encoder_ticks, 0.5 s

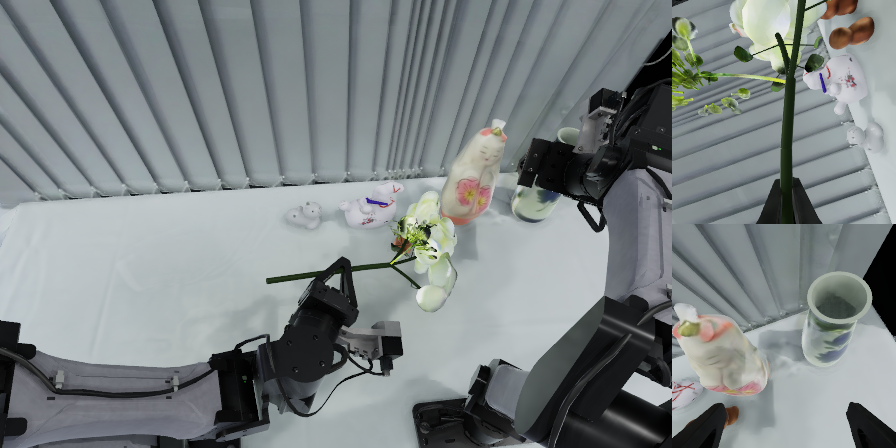R joints -35 70 61 -39 -17 -6, 310 -379 205, 70 -11 -71, -32 -93 -17, 89. L joints -80 70 18 41 -54 100, 190 -38 174, 89 -43 -10, 6 34 -94, 7. Camera -90 -1 688, 57 -6 -82, -10 -99 0
1650,2844,2741,1609,1854,1984,89,1136,2844,2255,2515,1438,3186,7

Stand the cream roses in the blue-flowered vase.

1900,2814,2893,1204,1969,2495,74,1136,2843,2255,2515,1438,3186,0
